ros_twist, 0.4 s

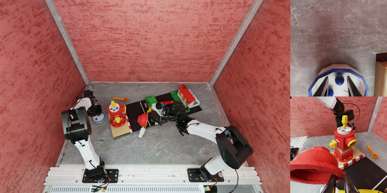R 290 29 201, 18 97 -18, 98 -18 0, 13. L 402 405 26, 22 0 -98, 25 -97 5, 30. Camera -119 58 886, 63 -1 -78, -1 -100 1

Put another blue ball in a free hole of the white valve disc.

right_twist: {linear: {x: 0.000, y: 0.000, z: 0.000}, angular: {x: 0.00, y: 0.00, z: 0.00}}
right_gripper: {position: 0.000}
left_twist: {linear: {x: 0.000, y: 0.003, z: 0.001}, angular: {x: 0.00, y: 0.00, z: 0.00}}
left_gripper: {position: 0.030}
